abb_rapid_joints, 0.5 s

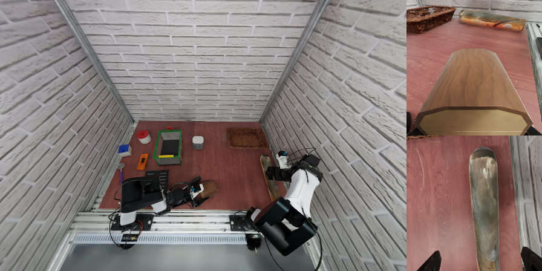R joints -48 72 58 -58 -17 -42, 218 -468 142, 42 -2 -91, -6 -100 0, 95. L joints -68 116 21 80 0 0, 147 -72 37, 36 -89 -27, -93 -37 1, 72. Camera -52 -55 810, 62 -1 -78, 0 -100 1
T_ROB_R: MoveAbsJ [-47.6,71.7,57.8,-57.7,-17.4,-41.6], vmax, fine, tool0;
T_ROB_R: g_MoveTo 94.6;
T_ROB_L: MoveAbsJ [-68.2,116.1,20.6,80.3,-0.1,0.5], vmax, fine, tool0;
T_ROB_L: g_MoveTo 71.9;

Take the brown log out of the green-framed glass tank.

T_ROB_R: g_MoveTo 94.2;
T_ROB_L: MoveAbsJ [-68.2,116.2,20.4,80.7,0.0,0.5], vmax, fine, tool0;
T_ROB_L: g_MoveTo 94.6;
